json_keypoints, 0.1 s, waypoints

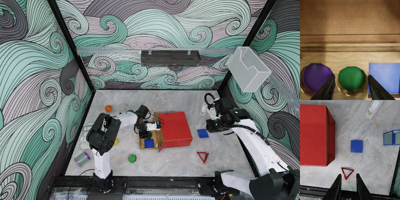R 260 -269 201, 34 4 -94, 13 -99 0, 27. L 304 85 25, 4 -34 -94, -99 -11 0, 61. Camera -122 68 884, 65 1 -76, 1 -100 0
{"right": {"points": [218.8, -274.4, 313.3, 256.6, -246.3, 200.5, 262.9, -292.5, 200.7]}, "left": {"points": [299.4, 125.1, 137.6, 264.1, 80.1, 24.6, 344.6, 89.0, 24.9]}}

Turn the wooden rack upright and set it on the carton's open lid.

{"right": {"points": [218.9, -274.9, 313.4, 256.0, -246.1, 200.4, 262.5, -293.4, 200.6]}, "left": {"points": [299.8, 124.9, 138.7, 260.3, 78.3, 25.7, 351.2, 88.5, 26.8]}}
